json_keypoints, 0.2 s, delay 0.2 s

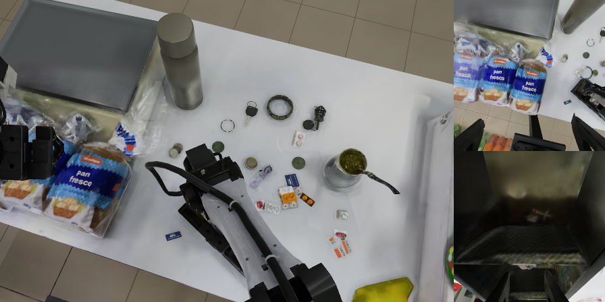R 266 13 26, -10 -20 -97, 90 -44 -1, 34. L 254 323 309, 42 9 -90, 25 -97 2, 92. Camera 153 -4 782, 35 11 -93, 30 -96 0
{"right": {"points": [278.5, 37.4, 142.9, 241.5, 25.0, 26.3, 290.5, 1.3, 25.9]}, "left": {"points": [204.1, 311.6, 417.1, 268.3, 268.7, 309.6, 240.4, 376.9, 307.7]}}

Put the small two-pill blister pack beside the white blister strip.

{"right": {"points": [276.7, 36.7, 123.0, 235.7, 19.7, 8.4, 284.0, -3.2, 7.0]}, "left": {"points": [204.0, 311.5, 417.1, 268.2, 268.5, 309.6, 240.4, 376.8, 307.8]}}
